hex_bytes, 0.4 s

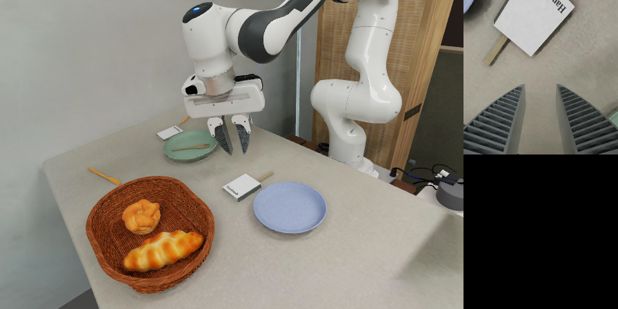R -33 434 672, 12 99 9, -98 10 19, 35. Camera 514, -6 56 83, 99 11 0

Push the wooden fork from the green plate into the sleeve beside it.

6E89C87F37A3826468967
